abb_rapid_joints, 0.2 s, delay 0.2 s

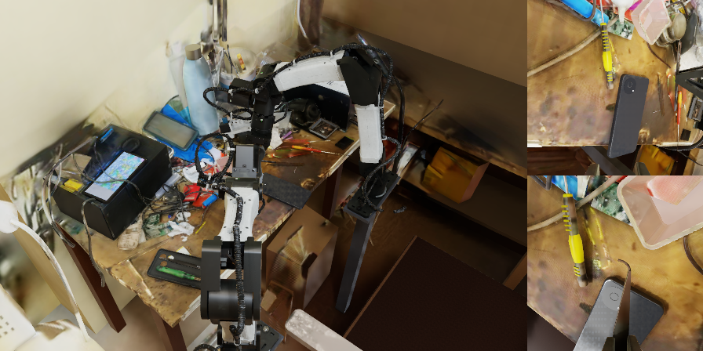R joints 19 103 80 -62 -18 -10, 309 -149 99, -4 32 -95, 49 -82 -30, 8. L joints -55 77 56 -28 -3 -78, 218 13 161, 42 -51 -75, 26 -73 63, 22. Camera -270 593 1040, 40 -54 -74, -80 -60 0
T_ROB_R: MoveAbsJ [18.6,103.3,79.6,-62.4,-18.4,-10.0], vmax, fine, tool0;
T_ROB_R: g_MoveTo 8.0;
T_ROB_L: MoveAbsJ [-55.2,77.1,55.9,-28.0,-3.0,-78.4], vmax, fine, tool0;
T_ROB_L: g_MoveTo 22.1;

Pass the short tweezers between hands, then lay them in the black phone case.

T_ROB_R: MoveAbsJ [25.4,107.9,85.9,-59.3,-42.0,9.3], vmax, fine, tool0;
T_ROB_R: g_MoveTo 0.0;
T_ROB_L: MoveAbsJ [-55.4,77.8,56.3,-23.4,-1.8,-79.9], vmax, fine, tool0;
T_ROB_L: g_MoveTo 22.2;
